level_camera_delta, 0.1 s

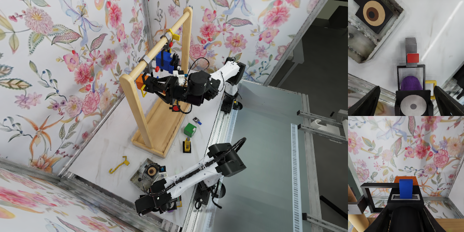R -79 433 441, -93 -1 37, 0 100 1, 46. L -46 793 96, -2 98 17, 99 -1 13, 90. Camera 883, -1 83 56, 100 1 0

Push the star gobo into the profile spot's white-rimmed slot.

R502510503502504496512 L500500500500500500501
